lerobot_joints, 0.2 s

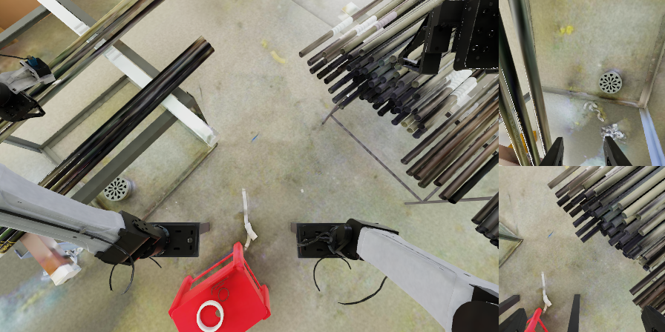R joints -13 77 98 -84 -6 -11, 276 -271 302, 46 1 -89, 0 -100 -1, 95. L joints 44 120 97 -50 -1 85, 333 563 68, 19 21 -96, -61 -74 -29, 36. Camera 65 -10 539, 23 1 -97, 0 -100 -1
{"right_j1.pos": -12.5, "right_j2.pos": 77.0, "right_j3.pos": 98.1, "right_j4.pos": -84.1, "right_j5.pos": -6.1, "right_j6.pos": -11.0, "right_grip.pos": 100, "left_j1.pos": 44.5, "left_j2.pos": 120.2, "left_j3.pos": 96.9, "left_j4.pos": -50.1, "left_j5.pos": -0.9, "left_j6.pos": 84.5, "left_grip.pos": 38}

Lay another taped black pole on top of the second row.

{"right_j1.pos": -12.5, "right_j2.pos": 77.0, "right_j3.pos": 98.1, "right_j4.pos": -84.1, "right_j5.pos": -6.1, "right_j6.pos": -11.0, "right_grip.pos": 100, "left_j1.pos": 43.5, "left_j2.pos": 128.1, "left_j3.pos": 109.2, "left_j4.pos": -51.1, "left_j5.pos": -2.5, "left_j6.pos": 82.4, "left_grip.pos": 38}
